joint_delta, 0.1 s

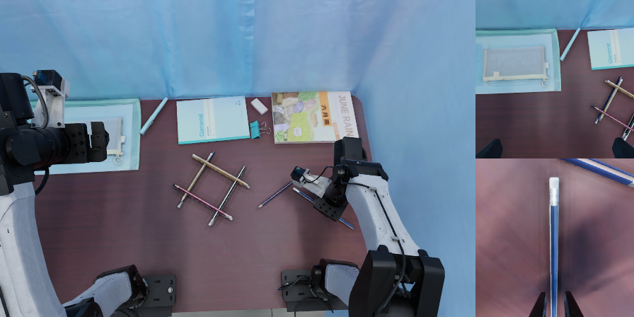R joints -8 77 42 -55 0 -62, 194 -259 38, 0 0 -100, 80 -60 0, 18. L joints 12 76 99 -84 7 10, 273 267 313, 50 -1 -87, -1 -100 1, 95. Camera 15 -13 867, 35 -2 -93, -4 -100 1

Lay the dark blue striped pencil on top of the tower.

R494495497500503496501
